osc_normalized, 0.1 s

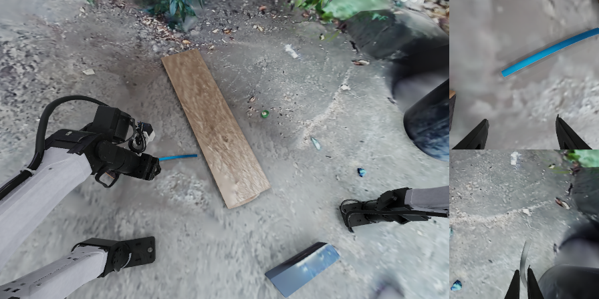R 321 -557 300, 60 18 -78, 46 -87 16, 7. L 229 303 70, 7 -22 -97, -39 -90 18, 69. Camera 60 134 632, 33 -12 -93, -15 -99 8

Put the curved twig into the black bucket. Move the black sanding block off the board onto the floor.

[-0.005, -0.005, 0.065, 0.029, -0.046, -0.026, 0.98, -0.017, -0.040, 0.000, -0.007, 0.014, 0.027, -0.51]
